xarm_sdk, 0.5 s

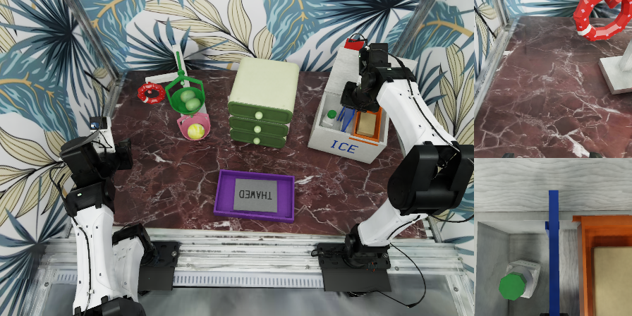R 420 -330 197, 47 -15 -87, -32 -95 -1, 5. L 266 364 210, 87 8 -48, 8 -100 -2, 45. Camera -127 11 844, 48 3 -88, 1 -100 -2
right.set_servo_cartesian([419.5, -329.6, 197.1, -179.5, -29.9, -19.0])
right.set_gripper_position(46)
left.set_servo_cartesian([265.9, 363.6, 210.0, -178.1, -61.1, 3.1])
left.set_gripper_position(427)

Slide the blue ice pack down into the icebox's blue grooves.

right.set_servo_cartesian([425.4, -328.3, 144.0, -179.0, -30.6, -19.3])
right.set_gripper_position(0)
left.set_servo_cartesian([265.9, 363.4, 210.1, -178.0, -61.1, 3.0])
left.set_gripper_position(433)
